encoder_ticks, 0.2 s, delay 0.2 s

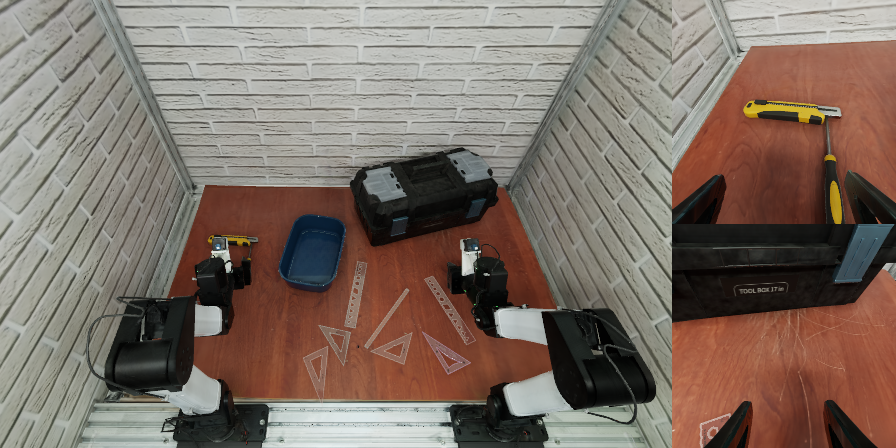R joints 4 84 22 33 4 -4, 370 -291 78, 87 -1 -50, 5 -99 10, 50. L joints 5 89 21 43 -7 5, 378 360 82, 88 20 -43, 16 -98 -12, 89. Camera -118 53 878, 62 0 -78, 0 -100 0
2096,3008,2293,2428,2091,2003,50,2110,3063,2286,2537,1969,2102,89

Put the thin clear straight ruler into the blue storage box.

2089,2850,2360,2016,2028,1939,48,2110,3063,2286,2537,1969,2102,89
